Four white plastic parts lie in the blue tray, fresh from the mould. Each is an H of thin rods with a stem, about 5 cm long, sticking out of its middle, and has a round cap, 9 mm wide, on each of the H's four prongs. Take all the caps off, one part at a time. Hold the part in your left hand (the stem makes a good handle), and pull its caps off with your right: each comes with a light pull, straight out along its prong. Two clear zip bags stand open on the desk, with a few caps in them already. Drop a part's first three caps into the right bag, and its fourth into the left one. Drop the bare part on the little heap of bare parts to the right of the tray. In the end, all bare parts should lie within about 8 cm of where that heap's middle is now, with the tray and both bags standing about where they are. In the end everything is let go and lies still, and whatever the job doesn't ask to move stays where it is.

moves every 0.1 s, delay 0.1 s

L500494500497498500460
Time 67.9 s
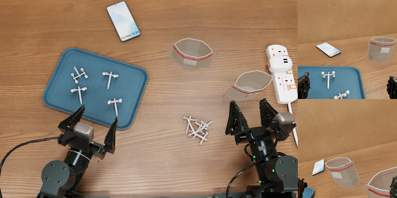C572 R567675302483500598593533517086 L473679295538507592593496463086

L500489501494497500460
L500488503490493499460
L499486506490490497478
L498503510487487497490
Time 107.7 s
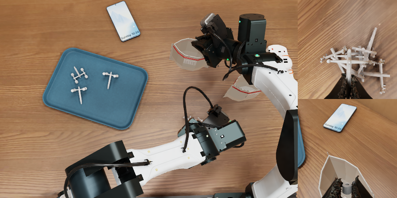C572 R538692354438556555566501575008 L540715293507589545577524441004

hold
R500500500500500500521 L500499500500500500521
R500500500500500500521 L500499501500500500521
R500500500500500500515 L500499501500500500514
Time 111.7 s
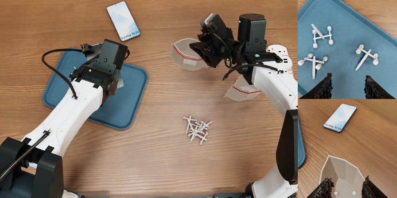C572 R538692354438556554566501575028 L465702331478586545593505536035

L481526501497493497500
L483524503498493497500
L483524502498493497500
L485524500498494497500
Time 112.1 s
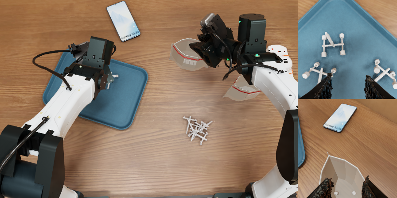C572 R538692354438556554566501575028 L458708335475587543589504545035

L489520499498496497500
L492518497498497498500
L494517496498498498500
L495515497498498498500
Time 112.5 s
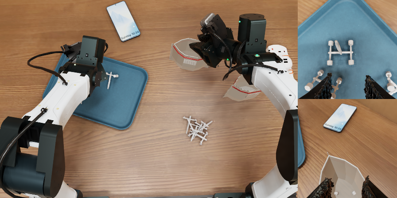C572 R538692354438556554566501575028 L454711337474587542587502549035

L495515496498498498500
L495515496498498498500
L496514497498498498500
L498513496498498498500
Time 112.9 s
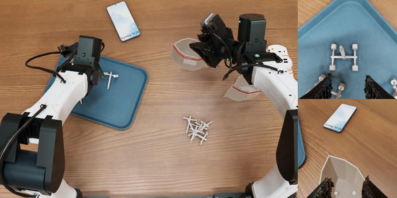C572 R538692354438556554566501575028 L451713337473587541586502552035

L500511496
L502507497
L502506497
L502506497
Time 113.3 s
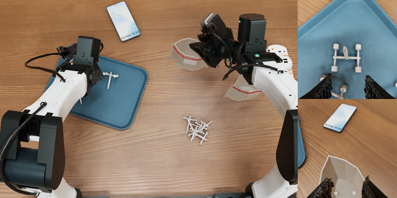C572 R538692354438556554566501575028 L451714337473588540585502553035

L502507497
L501507496
L501507495
L500505496
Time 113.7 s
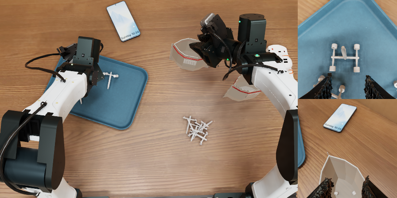C572 R538692354438556554566501575028 L451714337474588540585501553035

L500502498
hold
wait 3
L495499506503500501500
L491499511505500502500
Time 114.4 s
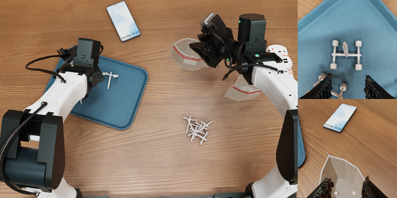C572 R538692354438556554566501575028 L451715337475588540585500553035

L487501513504501503500
L487504511502501503500
L489505509501502504500
L491503508502502504500
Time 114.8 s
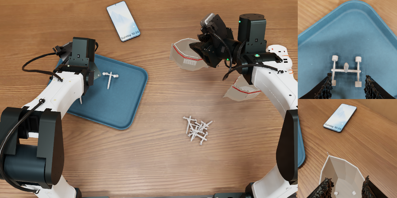C572 R538692354438556554566501575028 L448716341474586545584497554035

L494501506501502503500
L494503503500502503500
L495505504499502503500
L495506504499502503500
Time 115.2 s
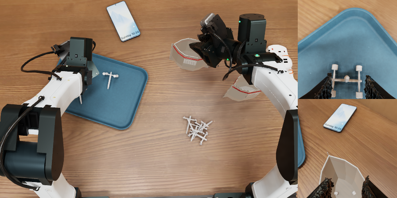C572 R538692354438556554566501575028 L446717343473584547584497554035

L496507504499502502500
L496503504
L498501503
L499500502
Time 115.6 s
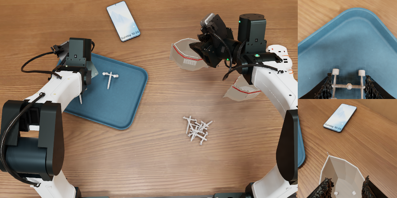C572 R538692354438556554566501575028 L445719344473584547584497554035

L500499502
L500499502
L500499502
L500499502
L500498502
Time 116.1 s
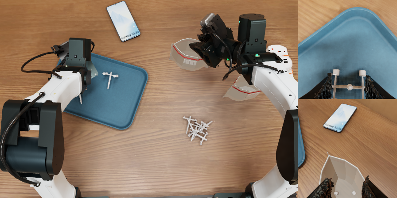C572 R538692354438556554566501575028 L445719344473584546585498553035

L500498502
L500498502
L500498502
L500498502
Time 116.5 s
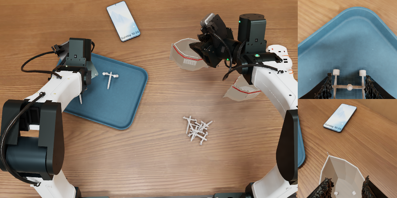C572 R538692354438556554566501575028 L445719344473584546585499552035

L500498502
L500498502
L500498502500500500465
L500498502500500500465
L500498502500500500489
hold
